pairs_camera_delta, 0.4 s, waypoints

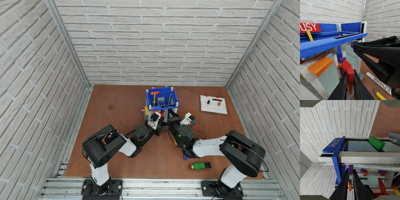R 113 68 839, -24 -75 61, 1 63 78, 9. L 65 110 859, 63 -57 53, 77 50 -38, 11. Camera 897, 1 -62 -78

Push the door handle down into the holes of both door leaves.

R: position x=+0 y=+0 z=+0 rotation rx=+0.0 ry=+0.1 rz=+0.0 grip=-9 | L: position x=-4 y=-2 z=-15 rotation rx=+0.4 ry=-2.1 rz=-3.8 grip=-11
